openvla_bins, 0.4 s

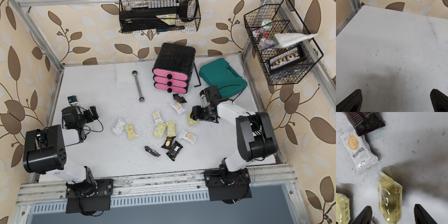R 147 22 1045, -35 20 92, 94 10 34, 52. L -424 -10 1050, -12 -47 87, 97 -25 0, 90. Camera 969, -1 -50 -87

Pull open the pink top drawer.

88 78 114 173 168 140 150 128 128 128 128 128 128 255
